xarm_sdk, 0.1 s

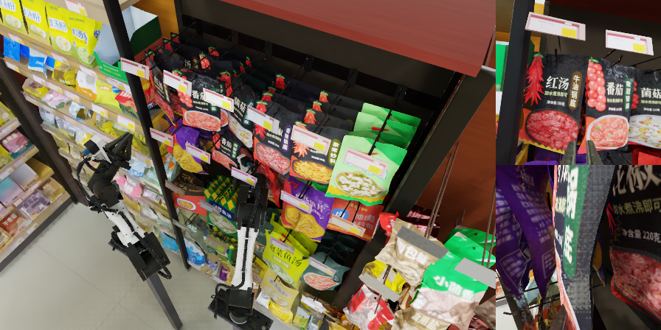R 454 88 1147, 36 93 6, 93 -36 -5, 15. L 165 275 1466, 86 -8 50, -14 -99 8, 9. Camera -302 -446 2273, 54 33 -77, 52 -85 0
right.set_servo_cartesian([453.6, 87.7, 1146.9, -38.2, -85.5, -72.9])
right.set_gripper_position(136)
left.set_servo_cartesian([164.9, 275.4, 1466.0, 8.8, -59.4, 164.2])
left.set_gripper_position(82)

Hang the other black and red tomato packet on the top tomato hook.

right.set_servo_cartesian([439.9, 91.2, 1152.6, -37.9, -83.6, -73.1])
right.set_gripper_position(0)
left.set_servo_cartesian([164.9, 275.4, 1466.0, 9.1, -59.3, 163.9])
left.set_gripper_position(90)
